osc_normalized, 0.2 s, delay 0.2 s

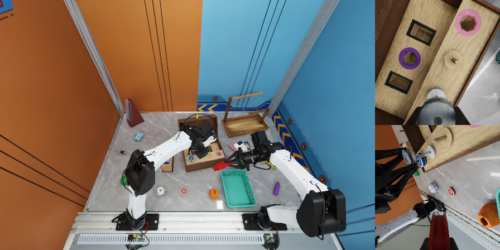R 225 -134 177, 5 83 -56, -29 -52 -80, 19. L 303 -14 141, 19 -26 -95, -80 -60 1, 33. Camera -127 59 879, 65 1 -76, 0 -100 -1

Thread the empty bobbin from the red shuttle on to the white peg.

[0.000, 0.000, 0.000, 0.000, 0.000, 0.000, 1.00, 0.004, 0.002, -0.006, 0.000, 0.000, 0.000, 1.00]
